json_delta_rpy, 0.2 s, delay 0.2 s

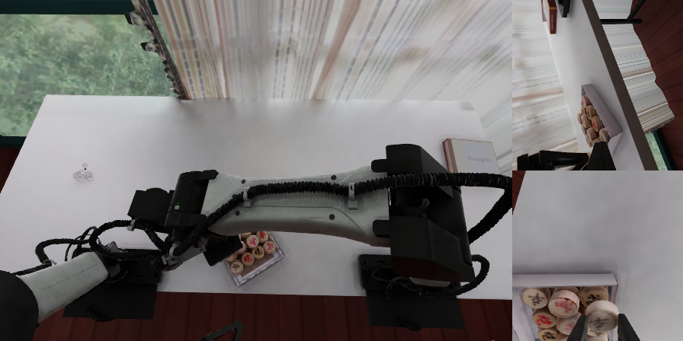R 54 86 57, 0 1 -100, 85 53 1, 24. L -105 42 65, 67 -59 -46, -34 31 -89, 0. Camera -38 2 614, 41 2 -91, 2 -100 -1

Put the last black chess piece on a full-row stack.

{"right": {"position": {"x": -0.4, "y": -0.6, "z": 0.1}, "rotation": {"roll": -0.1, "pitch": 0.0, "yaw": 0.0}, "grip": 0.19}}
